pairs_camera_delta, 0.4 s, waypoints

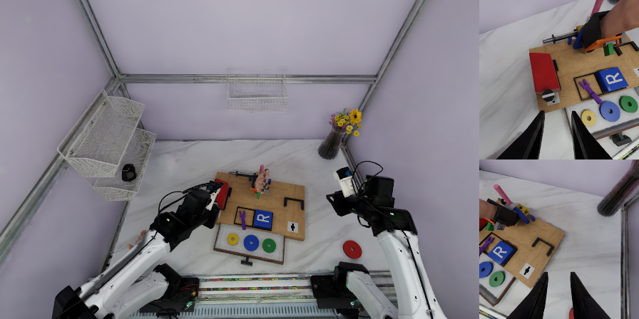R 338 132 756, -24 -8 97, 95 -25 21, 30. L -99 180 782, 30 -2 95, 89 36 -28, 39. Camera 883, 1 -63 -77

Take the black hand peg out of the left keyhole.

R: position x=+0 y=+0 z=+0 rotation rx=-0.4 ry=+0.4 rz=+0.1 grip=+1 | L: position x=-10 y=+0 z=+11 rotation rx=+4.0 ry=-7.6 rz=-11.6 grip=+1
